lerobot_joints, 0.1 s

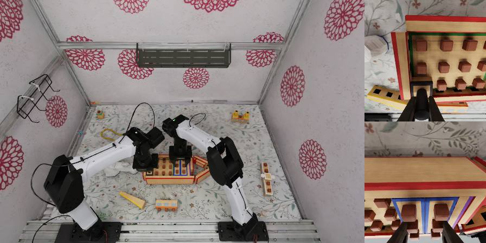R joints 39 124 106 -83 -10 37, 268 -46 86, -25 2 -97, 2 -100 -2, 45. L joints -41 98 77 -68 1 -43, 230 96 108, 1 -1 -100, 2 -100 1, 17. Camera -130 -65 890, 63 1 -77, 0 -100 -1
{"right_j1.pos": 39.1, "right_j2.pos": 124.1, "right_j3.pos": 105.7, "right_j4.pos": -83.3, "right_j5.pos": -10.3, "right_j6.pos": 37.1, "right_grip.pos": 49, "left_j1.pos": -41.2, "left_j2.pos": 98.3, "left_j3.pos": 76.9, "left_j4.pos": -68.0, "left_j5.pos": 0.9, "left_j6.pos": -42.9, "left_grip.pos": 19}

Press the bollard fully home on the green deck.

{"right_j1.pos": 39.2, "right_j2.pos": 125.9, "right_j3.pos": 104.8, "right_j4.pos": -82.1, "right_j5.pos": -9.2, "right_j6.pos": 37.4, "right_grip.pos": 0, "left_j1.pos": -41.4, "left_j2.pos": 98.9, "left_j3.pos": 79.2, "left_j4.pos": -71.4, "left_j5.pos": 0.5, "left_j6.pos": -43.0, "left_grip.pos": 0}
